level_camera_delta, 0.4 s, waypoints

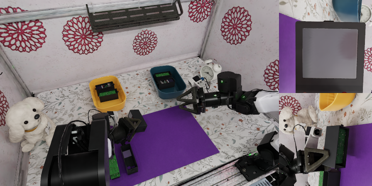R 170 491 450, -95 30 12, 32 92 22, 68. L -12 582 406, 69 34 63, 31 -94 17, 40. Camera 651, 0 69 72, 100 0 0

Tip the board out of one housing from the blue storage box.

R512534494496505486500 L506526500486502538460
